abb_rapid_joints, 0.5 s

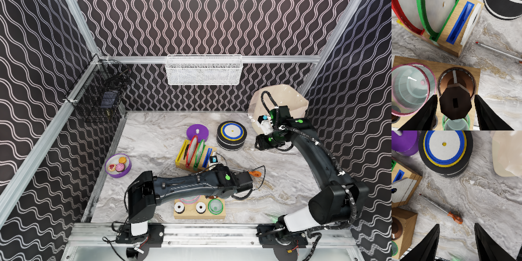R joints 9 87 85 -67 -6 -6, 332 -239 200, 34 16 -93, 27 -96 -7, 52. L joints -74 105 89 -71 -28 -83, 173 -12 137, 48 10 -87, 17 -98 -1, 56. Camera -130 56 870, 63 1 -77, 1 -100 -1
T_ROB_R: MoveAbsJ [8.8,86.9,84.7,-67.0,-6.2,-6.2], vmax, fine, tool0;
T_ROB_R: g_MoveTo 52.0;
T_ROB_L: MoveAbsJ [-73.9,104.6,88.9,-71.0,-28.4,-83.2], vmax, fine, tool0;
T_ROB_L: g_MoveTo 55.7;

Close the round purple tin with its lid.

T_ROB_R: g_MoveTo 53.3;
T_ROB_L: MoveAbsJ [-69.1,98.7,93.7,-74.3,-28.7,-71.0], vmax, fine, tool0;
T_ROB_L: g_MoveTo 56.1;
